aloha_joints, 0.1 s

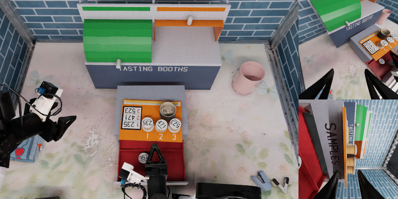R joints 84 112 29 83 81 -92, 195 -15 132, 100 5 0, 0 3 100, 44. L joints 7 57 62 -54 31 30, 268 250 259, 62 -44 -65, -58 -82 0, 71. Camera 2 -4 867, 45 1 -89, 1 -100 -1
[0.121, 0.996, 1.078, -0.934, 0.534, 0.530, 0.76, 1.471, 1.952, 0.503, 1.449, 1.421, -1.603, 0.47]

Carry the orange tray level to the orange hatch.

[0.121, 0.996, 1.078, -0.934, 0.534, 0.530, 0.76, 1.426, 1.994, 0.523, 1.524, 1.384, -1.617, 0.36]
